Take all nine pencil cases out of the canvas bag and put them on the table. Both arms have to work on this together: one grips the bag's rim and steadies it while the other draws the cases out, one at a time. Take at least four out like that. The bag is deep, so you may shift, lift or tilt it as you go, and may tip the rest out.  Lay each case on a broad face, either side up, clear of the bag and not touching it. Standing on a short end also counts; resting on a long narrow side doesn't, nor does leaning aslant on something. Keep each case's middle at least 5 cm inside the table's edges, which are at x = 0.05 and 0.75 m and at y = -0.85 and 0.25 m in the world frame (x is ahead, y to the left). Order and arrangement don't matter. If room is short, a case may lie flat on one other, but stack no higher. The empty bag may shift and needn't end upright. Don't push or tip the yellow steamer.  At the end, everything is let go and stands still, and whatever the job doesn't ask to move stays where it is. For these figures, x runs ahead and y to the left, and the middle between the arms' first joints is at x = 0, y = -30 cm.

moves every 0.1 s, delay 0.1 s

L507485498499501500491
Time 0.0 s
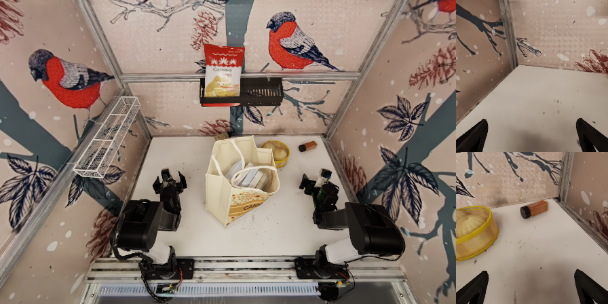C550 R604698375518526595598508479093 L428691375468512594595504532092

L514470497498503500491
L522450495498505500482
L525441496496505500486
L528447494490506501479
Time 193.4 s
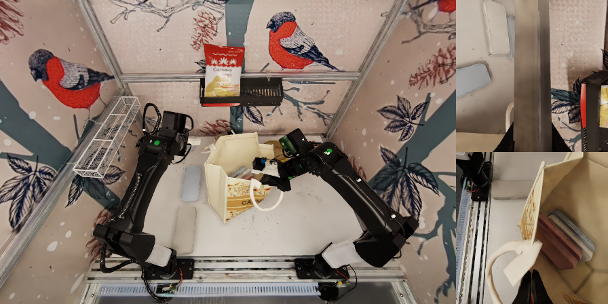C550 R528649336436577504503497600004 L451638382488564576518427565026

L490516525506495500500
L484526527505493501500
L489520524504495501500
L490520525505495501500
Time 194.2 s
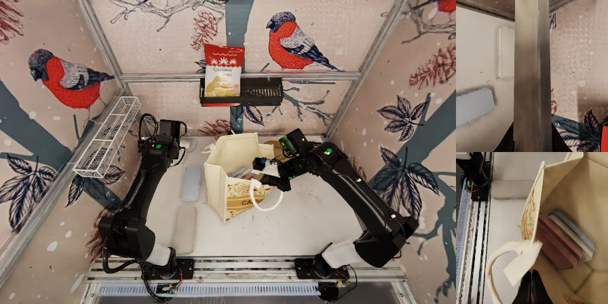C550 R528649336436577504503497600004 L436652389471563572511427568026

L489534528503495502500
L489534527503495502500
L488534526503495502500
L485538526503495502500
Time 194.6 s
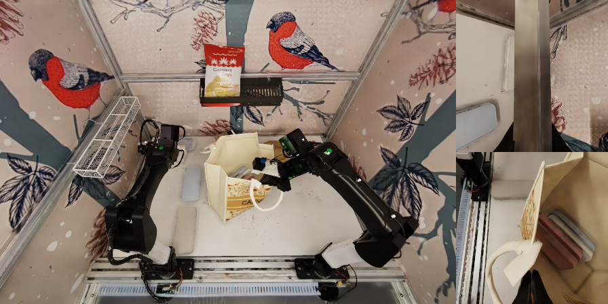C550 R528649336436577504503497600004 L430662392463564568507429570026

L485543525502495503500
L486545525502495503500
L487544525502495503500
L492533522503497502500
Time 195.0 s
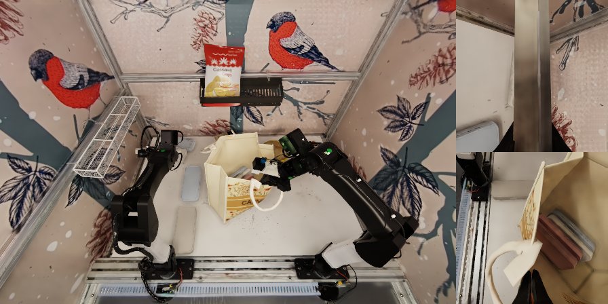C550 R528649336436577504503497600004 L422674396456564563504431572026

L493534520503497502500
L493537519503497502500
L491546520503497502500
L494540517502498501500
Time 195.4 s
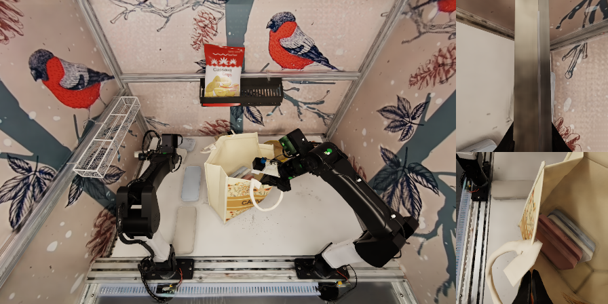C550 R528649336436577504503497600004 L418681399452562561502431572026

L496541515502498501500
L499537515503499501500
L500538515504499501500
L501533512
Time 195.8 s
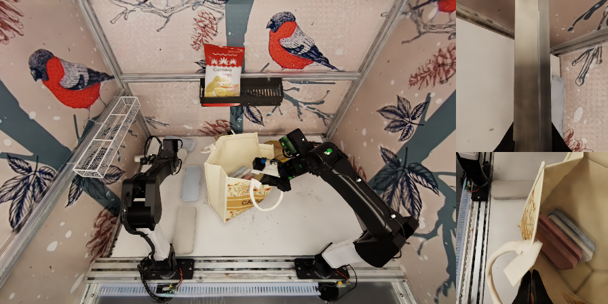C550 R528649336436577504503497600004 L414693401448562558500432573026

L503530510
L504525510503501501500
L505526510503501501500
L506528508
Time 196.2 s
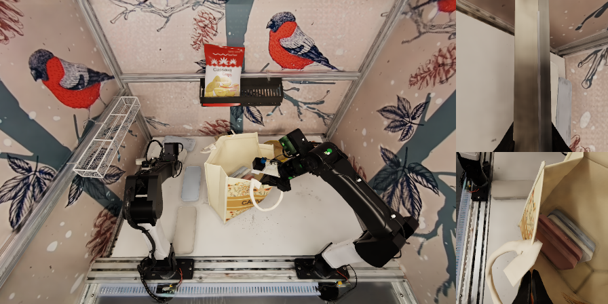C550 R528649336436577504503497600004 L413699402447561558500431572026

L507527507
L507524506
L507522506
L507523506
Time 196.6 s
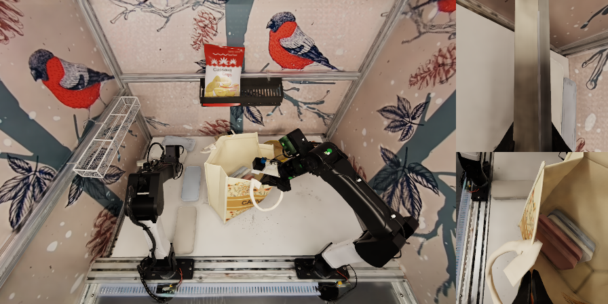C550 R528649336436577504503497600004 L413703402446561558500431572026

L508524505
L508522505
L508519504
L508516505
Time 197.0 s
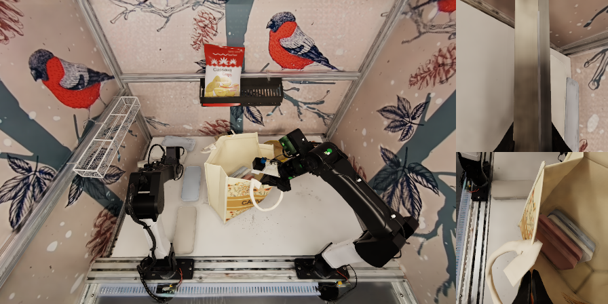C550 R528649336436577504503497600004 L413706402446561558500430572026

L508515504
L508516504
L508516504
L508516504
L508516504
L508516504
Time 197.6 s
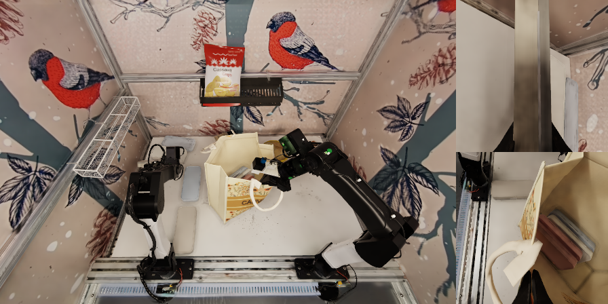C550 R528649336436577504503497600004 L412706403446560559500430571026

L507515502
L505509501
L504502502
L505501502
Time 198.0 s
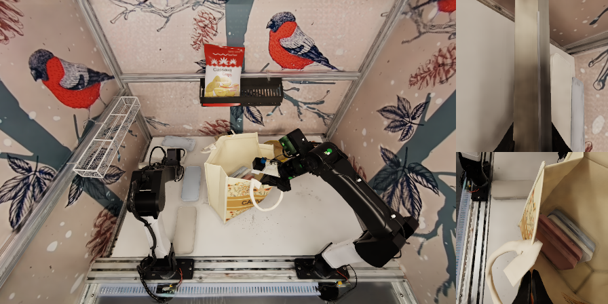C550 R528649336436577504503497600004 L412709403446560558500430572026

L505501502
L504501502
L505502502
L504502502
L505502502
L505501502
L504501502
L504501502
L505501502
L505501502
L504501502
L505501502
L505501502
L504501502500502499540
L505501502500502499540
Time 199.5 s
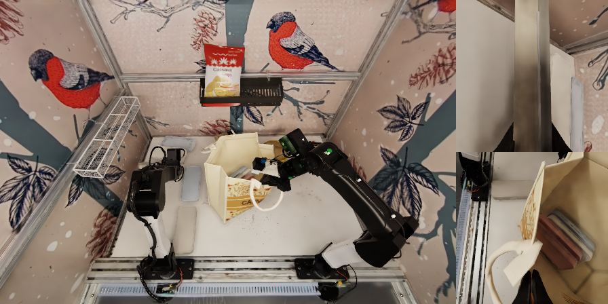C550 R528649336436577504503497600004 L412709403446560559500430571035

L505502501499502499523
L505502500
L505503500
L505503500
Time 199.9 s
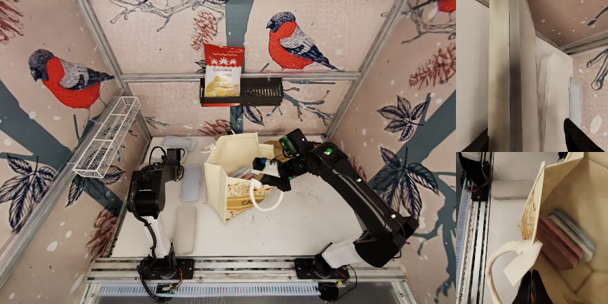C550 R528649336436577504503497600004 L412709403446560559500429571066

L505502491
L505502481
L505501471
L505493469
L505481476504502499500
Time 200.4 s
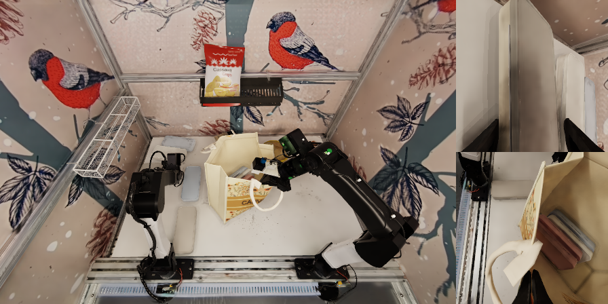C550 R528649336436577504503497600004 L413713396446563556499433574066

L504477481504502499500
L504464486503502499500
L504454488
L514451488499506501494
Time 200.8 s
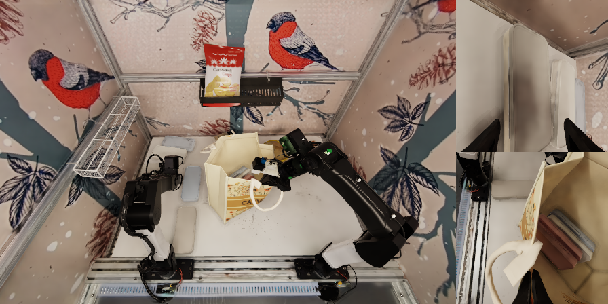C550 R528649336436577504503497600004 L413705390446559559499429571066

L524453489497511503494
L535453489495516506489
L543452488493520508489
L545446487493522510489
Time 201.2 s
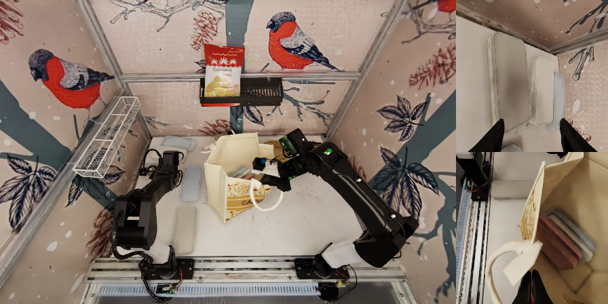C550 R528649336436577504503497600004 L419690387449556565507427568054

L546442486493524511489
L546443485493525512489
L547447484492526513489
L546452484491527513489
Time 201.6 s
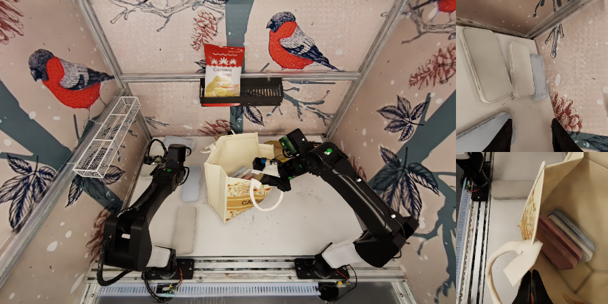C550 R528649336436577504503497600004 L434670385460551576529429564038

L546455484490527513489
L546459484491528513489
L547462484491529513489
L546467484491529513489
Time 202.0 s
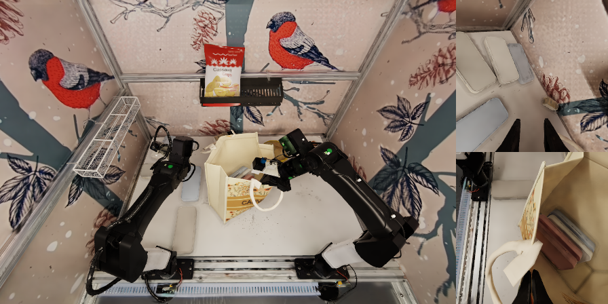C550 R528649336436577504503497600004 L448654383473550582552435556021

L545469485491530513490
L544472487492530513492
L544478488491530513495
L545485490490531513500
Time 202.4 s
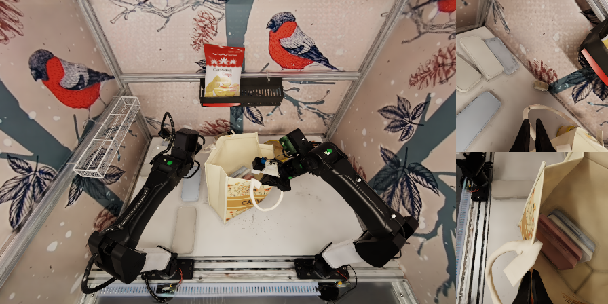C550 R528649336436577504503497600004 L460641381488549586571443542005

L546489490490531514500
L545491490490531513500
L545492489491532513500
L544495489491532512500
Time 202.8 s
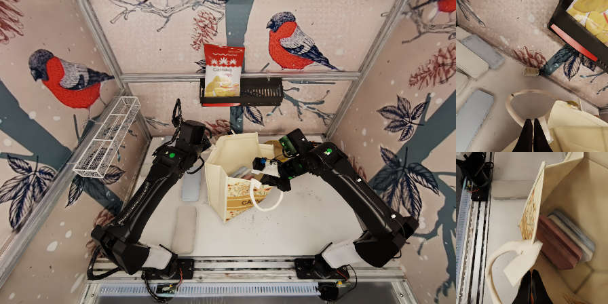C550 R528649336436577504503497600004 L471636380502553585584453527002

L544498488491532512500
L545502487490532512500
L545504486490532512500
L543508485490532512500
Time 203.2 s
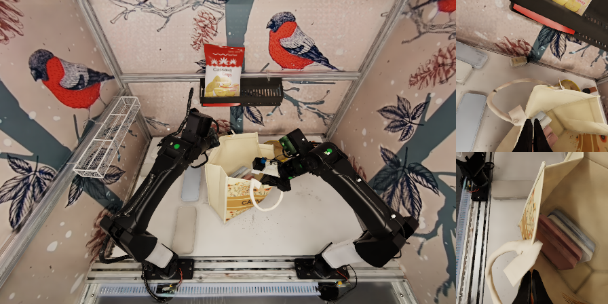C550 R528649336436577504503497600004 L484632380519559579594465504002

L542510484490532512500
L540514483489532511500
L540516483489532511500
L538521481488532511500
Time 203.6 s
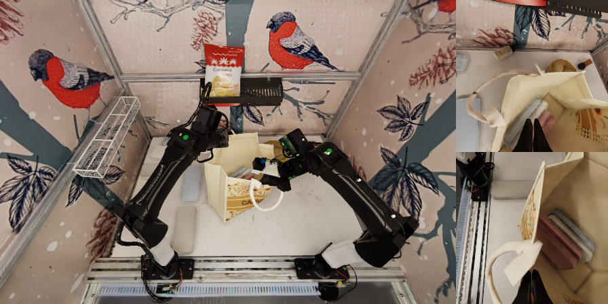C550 R528649336436577504503497600004 L495634380530566568595475482002

L537523479488532511500
L535528477487531511500
L533532475486531511500
L529538472485529512500
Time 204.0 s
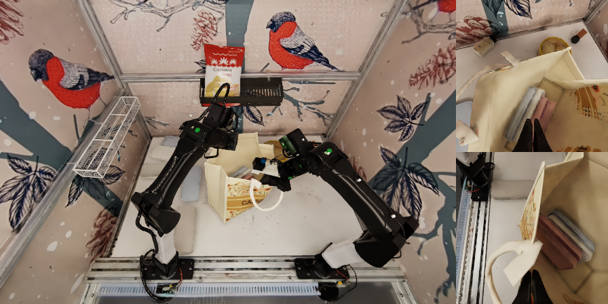C550 R528649336436577504503497600004 L504639379537574556591483463002

L526542470485528512500
L519533472487522509500
L515533472488519507500
L512534473488517507500
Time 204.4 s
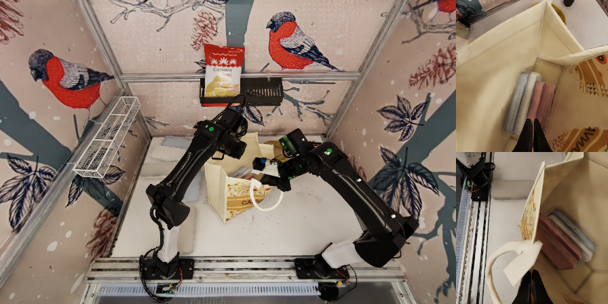C550 R528649336436577504503497600004 L511652374536586537582490444002

L511541471487516508500
L510544471486515508500
L507548471486514508500
L506548474486512508500
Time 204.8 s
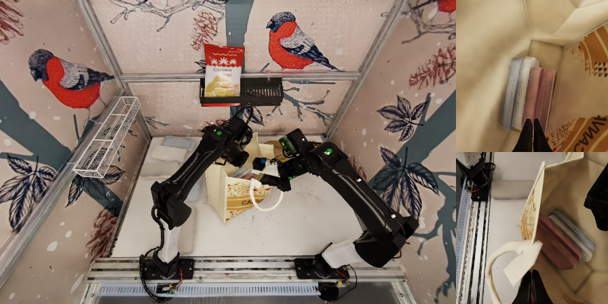C550 R528649336436577504503497600004 L512664369531592525576492436002

L506535479489510505500
L508532481490509505500
L508535481489508506500
L507537481488508506500
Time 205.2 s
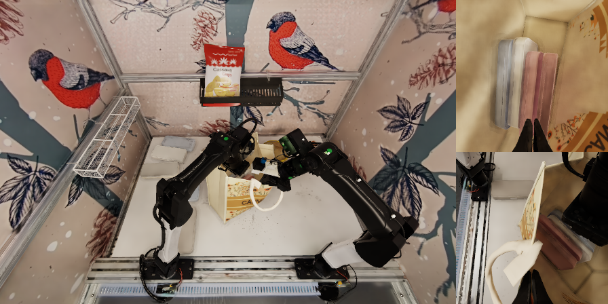C550 R528649336436577504503497600004 L512675365524596515573493432002

L505541481487507507500
L503540481487507507500
L503534482488506506500
L503529482489506506500
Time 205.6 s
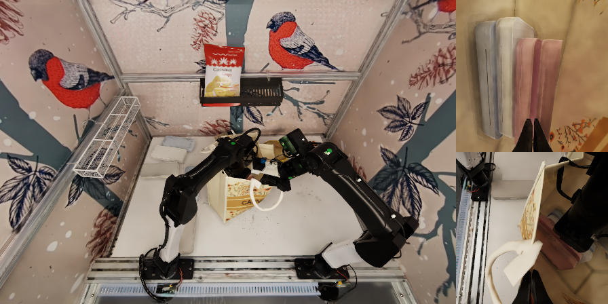C550 R528649336436577504503497600004 L513687362517598506570492429002

L503525483491505504500
L503524483493504502500
L503524484494503501500
L504523486495503500500
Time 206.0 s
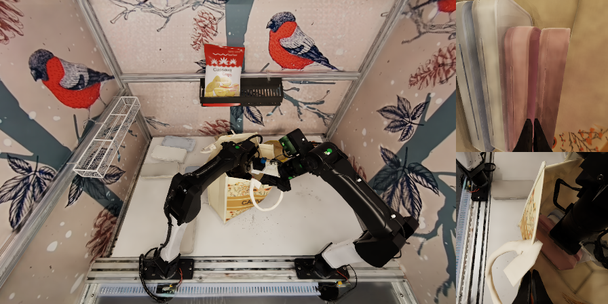C550 R528649336436577504503497600004 L513695360512599501569492428002

L505513488496502499500
L505508489496502498500
L510506483495502499500
L515505478495502499500
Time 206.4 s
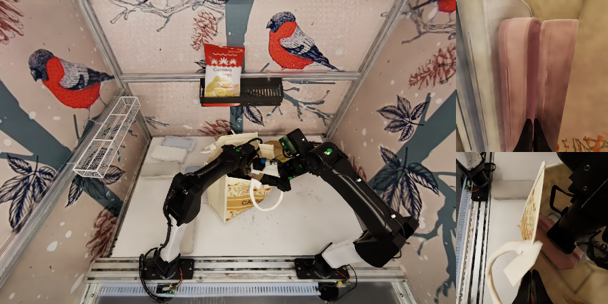C550 R528649336436577504503497600004 L513697360512599502569493428002

L516498477495502499500
L517490476494502498500
L515480477492502497500
L511470480492501497500
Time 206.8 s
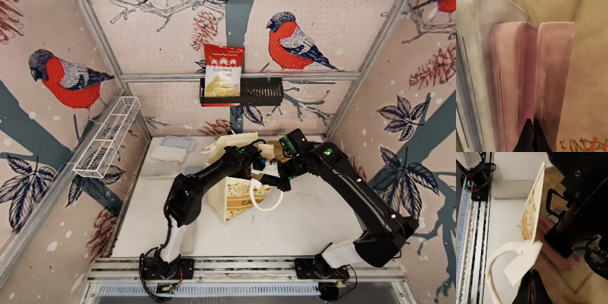C550 R528649336436577504503497600004 L514697359510599504568496427002

L504480484490500500540
L499496482487500503540
L496511480484500505521
L495516479483501505500
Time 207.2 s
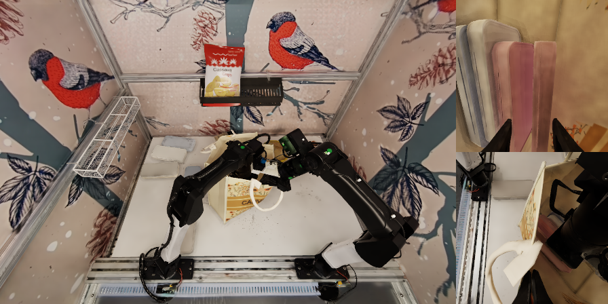C550 R528649336436577504503497600004 L519689359513599504567494426041

L497513481485501504500
L499506483487501502500
L499501484490501501500
L498499485491501500500
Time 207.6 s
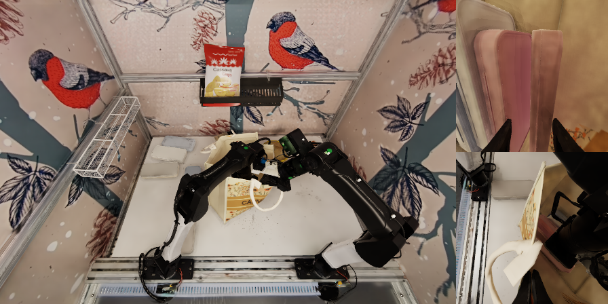C550 R528649336436577504503497600004 L518694357508600497567492426041

L498499485491500500500
L498499485492501500500
L499498486492501500500
L499499486492501500500
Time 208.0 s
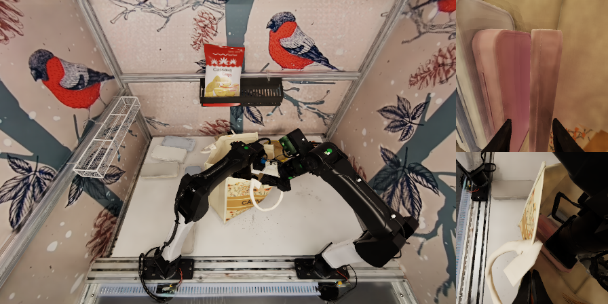C550 R528649336436577504503497600004 L518694357508600497567492426041

L499498486492501500500
L499499486492501500500
L499499486492501500500
L499500486492501500500
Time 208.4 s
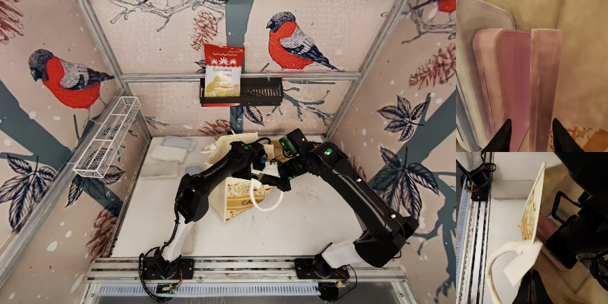C550 R528649336436577504503497600004 L518693357508600496567492426041

L499500486492501500500
L499500487492500500500
L499500486492501500500
L499500487492501500500
L499500487492501500500
L499500486492501500500
L499500486492500500500
L499500487492500500500
L499500487492501500500
L499500486492501500500
L499500486492501500500
L499500486492501500500
L499500486492500500500
L499500486492500500500
L499500488493500500500
L500500490494500499500
L500500491494500500500
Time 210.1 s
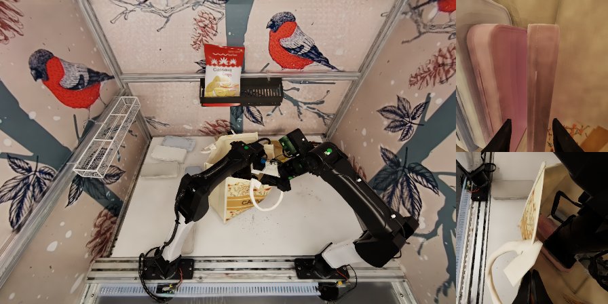C550 R528649336436577504503497600004 L518693356508600494567490426041

L500500492495500500500
L499500494496500500500
L499500494497500500500
L499499494497500500500
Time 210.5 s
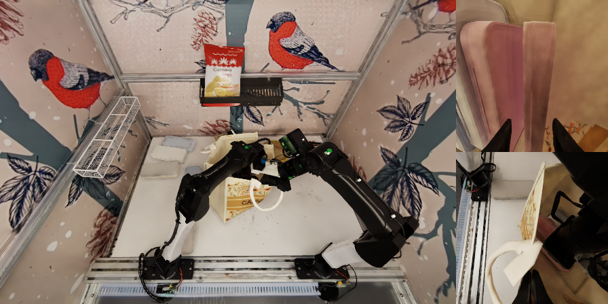C550 R528649336436577504503497600004 L518693355508599492567489427041

L498500494497500500500
L502505493497502500500
L506510493497503500500
L505511492497503500500
L504515493497503501500
L503517492497502501500
L503516492497502500500
L503513492497502500500
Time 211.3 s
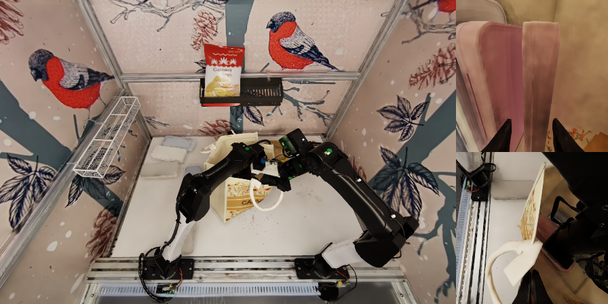C550 R528649336436577504503497600004 L519697355508599492567489426041

L503511493498502500500
L504509493498502499500
L503512492497502500500
L503512492497502500500
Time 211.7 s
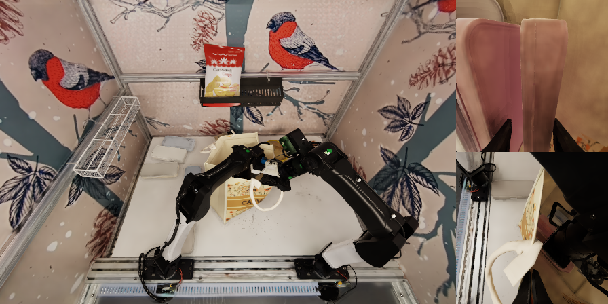C550 R528649336436577504503497600004 L519700355507599491567489426041

L503509492
L503507491497502500500
L502505491497502500500
L502504492497502500500
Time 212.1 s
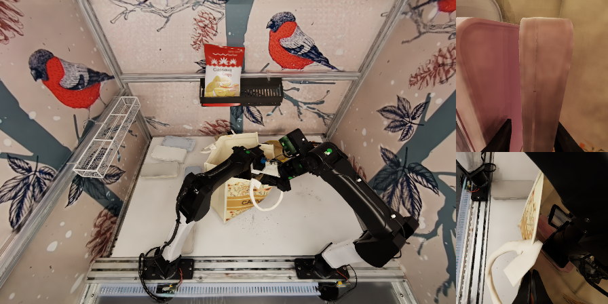C550 R528649336436577504503497600004 L519701355507599491567489426041

L502504492497502500500
L502504491497502500500
L502504491497502500495
L501504491497502500495
L501504491497502500490
L501504491497502500490
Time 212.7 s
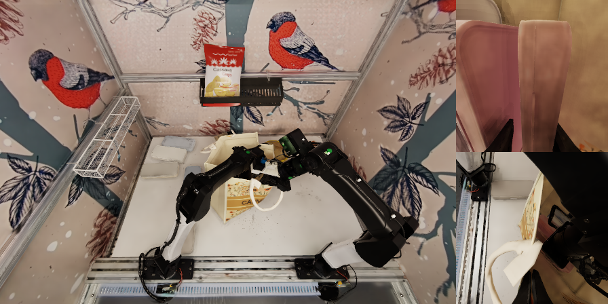C550 R528649336436577504503497600004 L519701355508599492566489426036

L501503492497502500490
L500503492498501500490
L499503493498501501490
L499504493498501501495
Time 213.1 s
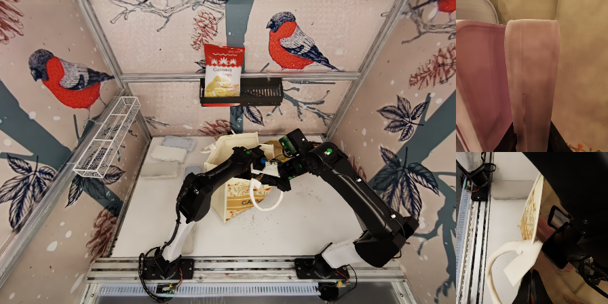C550 R528649336436577504503497600004 L520701355508599491566488426027

L499504493498501501495
L499503493498501501495
L499504493498501501505
L499504493
L499503493
L499503493
L499503493
L499503493
L499503493
L499503493
L500492502500501496500
L500481511503502492500
L500466514505500488500
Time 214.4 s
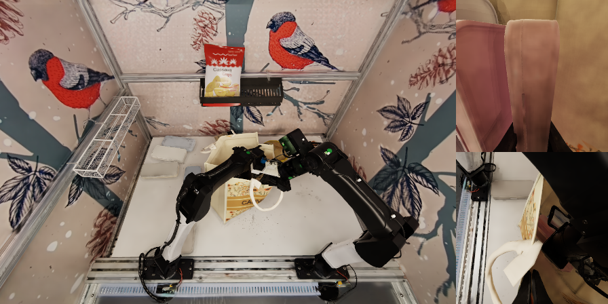C550 R528649336436577504503497600004 L520701355509599491566487426027

L502452516507499484500
L500439518511494482500
L496430519513489482500
L492427521514485483500
